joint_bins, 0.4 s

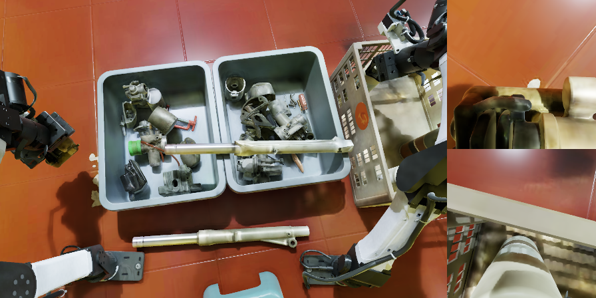R joints -14 130 129 -70 -12 -32, 506 -402 146, 37 13 -92, 34 -94 0, 56. L joints 14 87 77 -70 -7 -33, 287 406 157, 15 17 -98, 74 -67 0, 74. Camera 102 -10 784, 27 2 -96, 2 -100 -1

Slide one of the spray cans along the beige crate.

128 128 128 128 128 128 126 109 98 114 114 132 149 93
